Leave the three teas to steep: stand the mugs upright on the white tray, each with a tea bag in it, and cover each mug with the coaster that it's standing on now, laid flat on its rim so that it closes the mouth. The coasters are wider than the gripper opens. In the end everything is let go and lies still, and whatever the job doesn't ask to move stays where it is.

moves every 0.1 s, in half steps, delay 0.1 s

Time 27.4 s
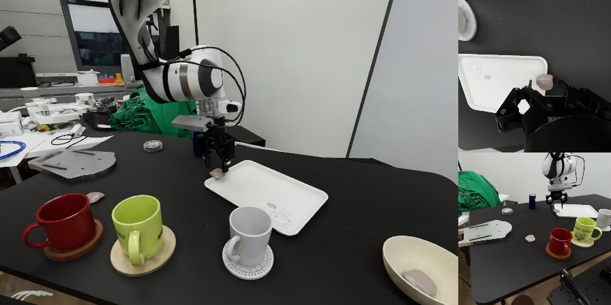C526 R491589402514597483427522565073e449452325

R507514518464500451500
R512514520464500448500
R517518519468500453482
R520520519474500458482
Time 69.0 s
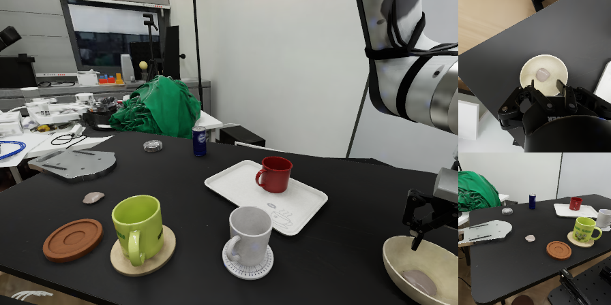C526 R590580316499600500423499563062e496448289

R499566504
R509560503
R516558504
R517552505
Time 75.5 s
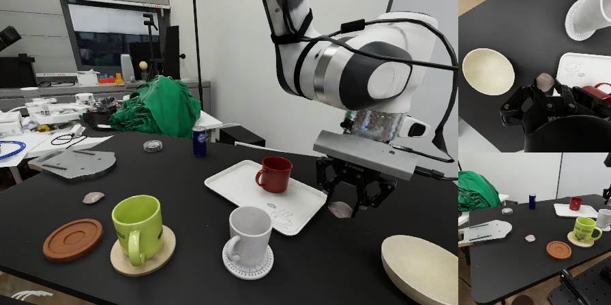C526 R560578345497600501422497563050e481439298

R437464539496506493490
R448464531497504494490
R448464534497504494490
R447464535497506494490
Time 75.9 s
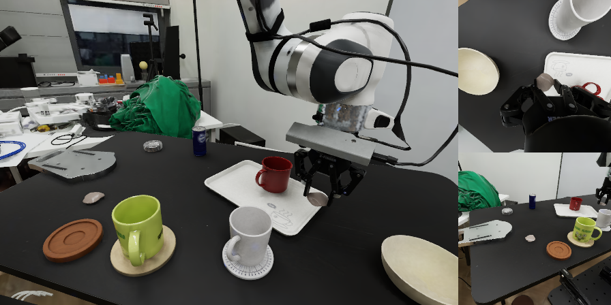C526 R549577354497600501423498563050e476437301

R441464541497506494490
R450466532498506493490
R447466535498504493490
R446466536498504493490
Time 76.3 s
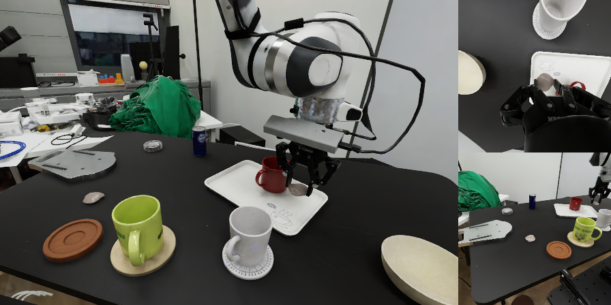C526 R542576361497600500423498564050e472436303

R440466542498504493490
R453466535500506494490
R450466538500506494490
R447466541500506494490
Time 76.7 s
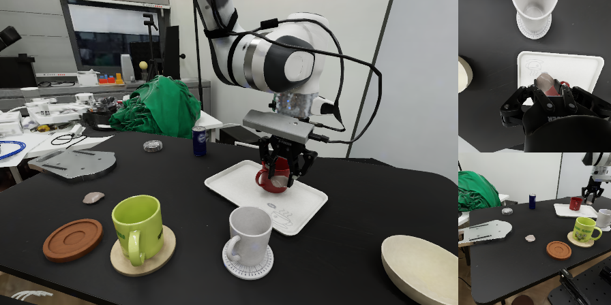C526 R532576369498600500423498564050e467436306

R440466548500506494490
R450466538499504496490
R447466541499504496490
R447466544499504496490
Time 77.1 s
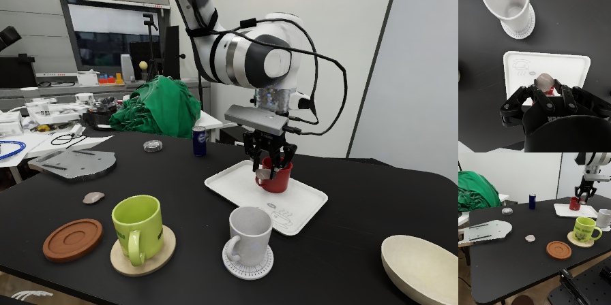C526 R523575376498600500424498565050e463436308

R443466551499506496490
R454466542499504496490
R453470546499504496490
R452474550499504496490
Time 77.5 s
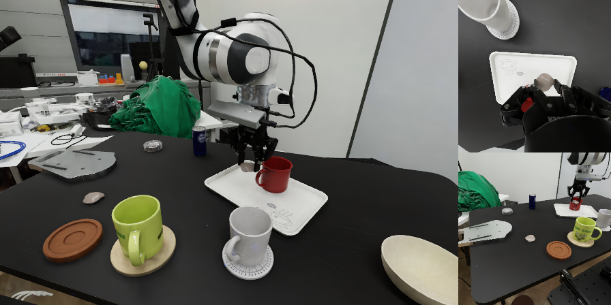C526 R514575384498600500424498565050e459436310

R446478556499506496490
R457480548497506497490
R457494548496506496490
R460506550496504496490
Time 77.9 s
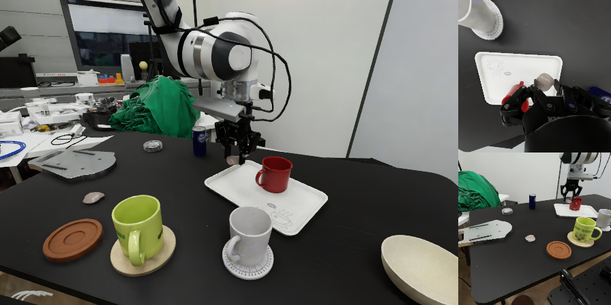C526 R504574391498600501424498565050e455436312

R454518556496504496490
R466514547496504496490
R477528541496506496490
R487536534497506494490
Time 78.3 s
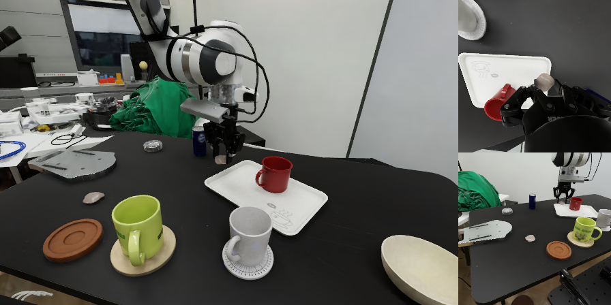C526 R495578398498600501424498565050e453440316

R494540530499506496490
R498538528499504496490
R501528528500504494490
R506520525501504496490
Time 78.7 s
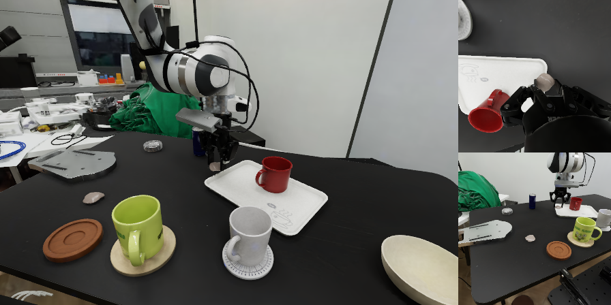C526 R492586400498600499425499566050e452445320

R510514521503506494490
R513510518503506494490
R514508517503506494490
R512506517501504496490
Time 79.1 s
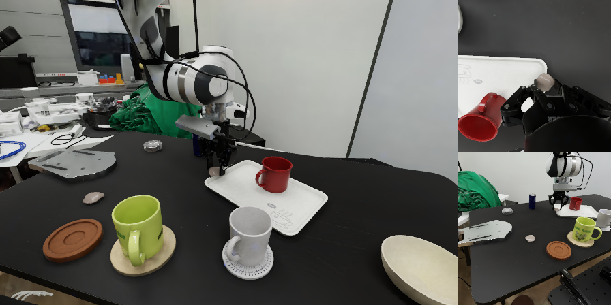C526 R491590401499600499425500566050e452448322

R512504517
R510504515503504497490
R510500515503504497490
R510496515503504497490
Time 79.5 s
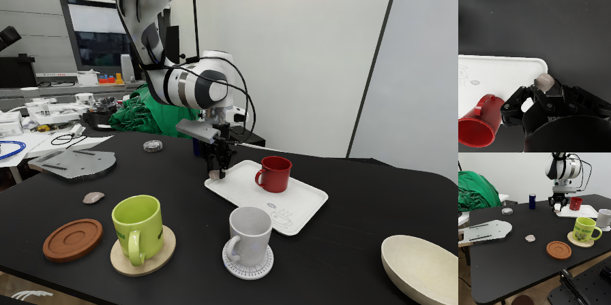C526 R491593401499600498425500566050e453450323

R510496515503504497490
R510496515503504497490
R510496515503504497490
R510496515503504497490
R512496514503504497490
R509498508
R507498504
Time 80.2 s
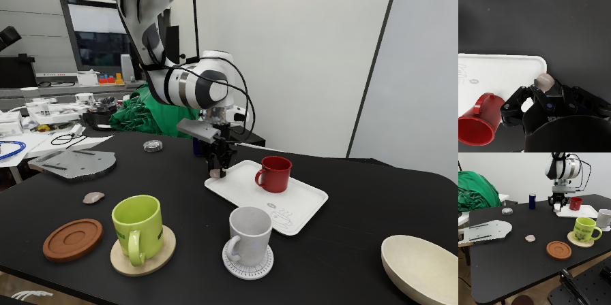C526 R492592403499600500426500567050e453450323

R506498500
R506498497
R504498496
R504496496
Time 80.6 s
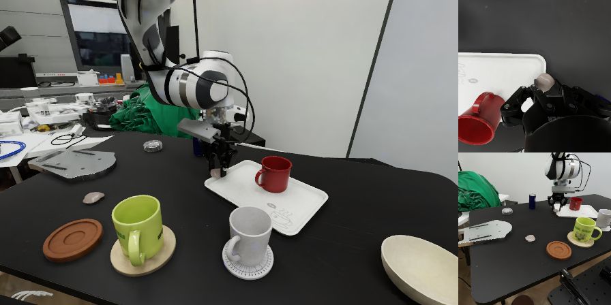C526 R492592404500600500426500568050e453451323

R503498494
R501498496
R500498497
R497498497
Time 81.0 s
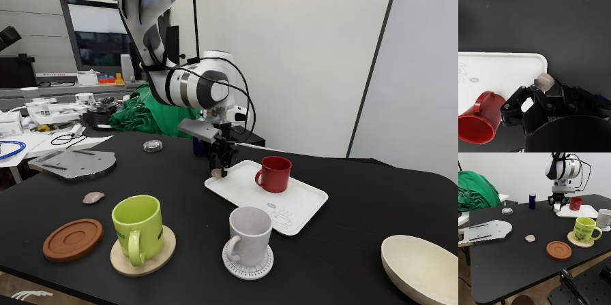C526 R493592403500600500426500567050e453451323

R497498497
R497498497
R497498497
R497498497
R497498497
R497498497
R497498497
R497498497
R497498497
R497498497500500500522
R497498497500500500522
R497498497500500500522
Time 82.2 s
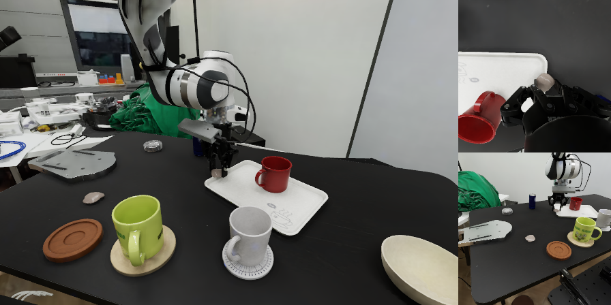C526 R493592403500600500426500567053e453451323

R497496497500500500516
R497496500500500500506
R499496501
R499494501
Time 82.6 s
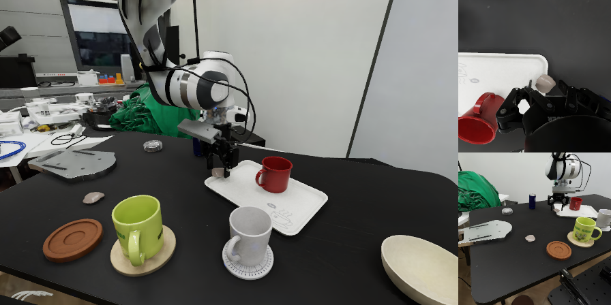C526 R493593403500600500426500567072e453451323

R499496501
R499496501
hold
hold
hold
